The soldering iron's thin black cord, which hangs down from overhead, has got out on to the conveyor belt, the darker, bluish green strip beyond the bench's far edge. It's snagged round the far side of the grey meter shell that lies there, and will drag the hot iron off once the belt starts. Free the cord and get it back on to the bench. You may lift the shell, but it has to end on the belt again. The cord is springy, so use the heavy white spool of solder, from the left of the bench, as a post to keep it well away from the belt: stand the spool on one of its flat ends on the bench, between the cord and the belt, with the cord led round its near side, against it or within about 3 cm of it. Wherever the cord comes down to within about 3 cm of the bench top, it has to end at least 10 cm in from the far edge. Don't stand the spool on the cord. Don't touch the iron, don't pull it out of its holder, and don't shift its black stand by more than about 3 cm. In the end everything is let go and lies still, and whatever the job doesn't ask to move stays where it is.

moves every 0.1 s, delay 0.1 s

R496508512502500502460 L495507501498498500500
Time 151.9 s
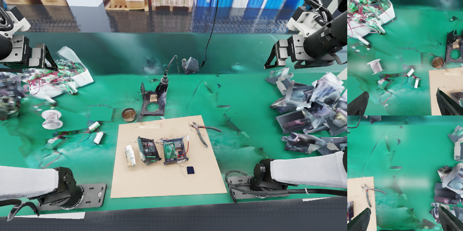C553 R581566344497587549600500506092 L406567337499588548600498506092

R493516525504501504460 L489514502496497499500
R490520531505501506465 L485518503495495499500
R487522531504501508483 L483519505495495499500
R486523532504502509492 L483518506496495499500
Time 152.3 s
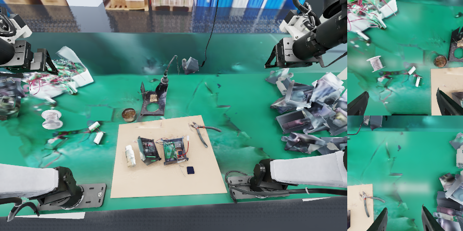C553 R580571353495584554600502506037 L403573337499591542599496511092

R485522531504502509500 L483517505496495500500
R485522532504502509500 L483518505496495500500
R485522533504502510500 L482519505496495500500
R485523531503502509500 L482518505496495500500
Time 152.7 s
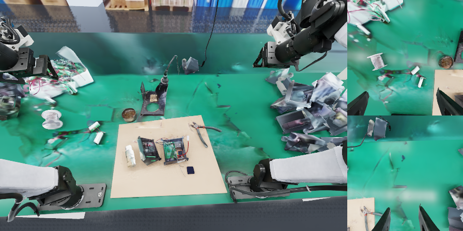C553 R577579365490579560599508506037 L398579338499593537599495516092

R485524531503502510500 L482519505495495500500
R485523532503502510500 L481519505495495500500
R486523531503502509500 L481519505495495500500
R485524531503501509500 L481519504495495500500
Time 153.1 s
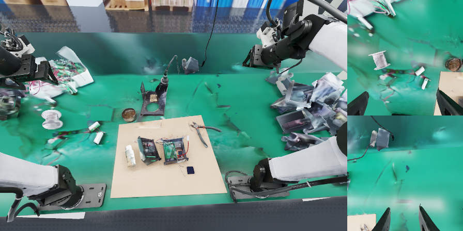C553 R573586377485575565599515505037 L393586339498595530597495522092

R485524532504501509500 L482519504495495500500
R485523531503501510500 L482518504496495500500
R485525530503501510500 L481519505496495500500
R485525532503501510500 L481520505495494499500
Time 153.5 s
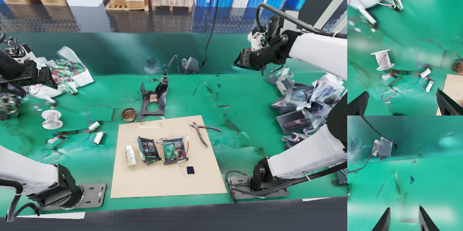C553 R570594389481569570598521506037 L388592340498597525596495526092

R485525530503501509500 L481520504495494499500
R484526531502501509500 L481520504495494500500
R484525531503501509500 L481519504495494500500
R485524531503501509500 L482519504495494500500
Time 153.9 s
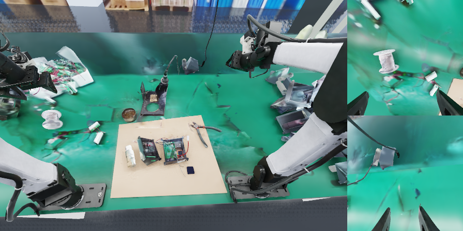C553 R567600398478564574596526507037 L384598341499598519595495531092

R485524531503501510500 L481519505495494500500
R485523533503501510500 L479518505496494500500
R485520534504501509500 L479516506496494501500
R485516537505501509500 L478515507497493501500
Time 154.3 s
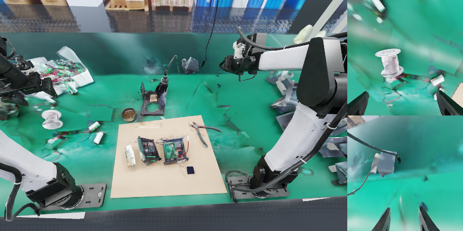C553 R563613409474559576594533507037 L379607341501600510593496537092

R485509540507501509500 L478513509497494502500
R486506539508501509500 L478510510498494502500
R489502528506501507500 L481504510500495503500
R490500524504500506500 L483502509501496503500
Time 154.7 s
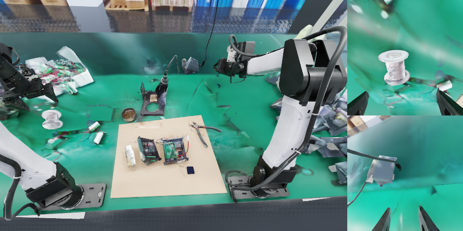C553 R561619418472554580592538507037 L375613341502600503591497541092

R490497524505500506500 L483501509501496503500
R490495526506500506500 L484501509501496503500
R491498521505500505500 L485502509501496503500
R491498519504500505500 L486500509501497503500
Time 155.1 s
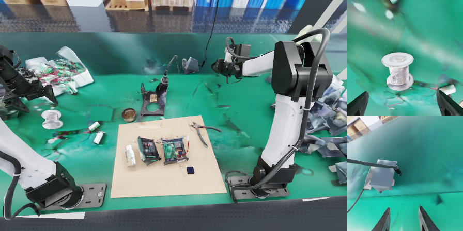C553 R559622424470550581591541508037 L373616342502600501590498544092

R492495517504500504500 L486498509502497503500
R492494517504500504500 L486498509502497503500
R493493516504500504500 L487498508502497503500
R493494516504500504500 L487498508502498503500
